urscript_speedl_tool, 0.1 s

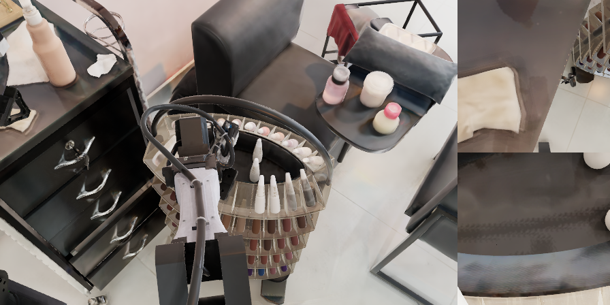R -24 746 420, 20 85 48, 90 3 -44, 13. L -396 526 435, 15 89 43, 95 0 -33, 92. Camera 1522, 0 84 54, 100 0 0

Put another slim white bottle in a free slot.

speedl(in_tool([0.000, -0.003, 0.030, 0.00, 0.06, -0.04]), a=5) # right
rq_move(234) # right
speedl(in_tool([0.000, 0.000, 0.000, 0.00, 0.00, 0.00]), a=5) # left
rq_move(0) # left
